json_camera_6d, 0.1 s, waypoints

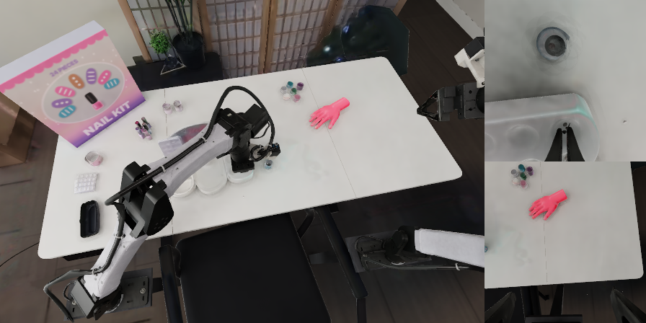R 443 -118 497, -7 -6 100, 99 -11 6, 92. L 10 15 739, 16 42 89, 14 89 -44, 3. Camera 724, 0 -43 -90
{"right": {"position": [0.443, -0.118, 0.497], "rotation": [-0.101, -0.993, -0.067, 0.992, -0.105, 0.063], "gripper": 0.092}, "left": {"position": [0.010, 0.015, 0.739], "rotation": [0.977, -0.199, -0.080, 0.144, 0.886, -0.441], "gripper": 0.003}}

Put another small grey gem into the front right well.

{"right": {"position": [0.443, -0.118, 0.497], "rotation": [-0.100, -0.993, -0.068, 0.993, -0.104, 0.063], "gripper": 0.092}, "left": {"position": [0.008, 0.011, 0.735], "rotation": [0.978, -0.196, -0.077, 0.144, 0.889, -0.435], "gripper": 0.015}}
